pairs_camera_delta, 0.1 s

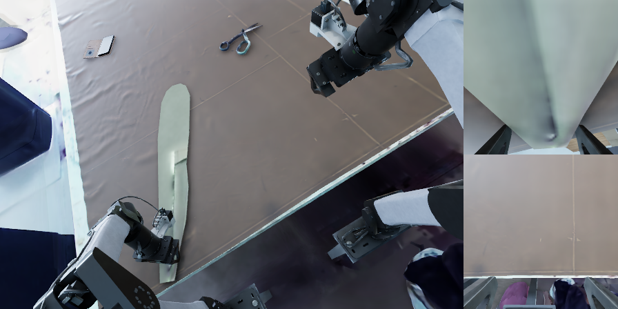R 219 -167 485, 2 7 100, 85 -53 2, 92. L -197 311 690, 26 65 72, 96 -6 -29, 68. Camera 705, -25 -46 -85

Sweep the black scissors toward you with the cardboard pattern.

R: position x=+0 y=+0 z=+0 | L: position x=-13 y=+25 z=-21 rotation rx=+1.3 ry=-0.6 rz=+2.2 grip=-41
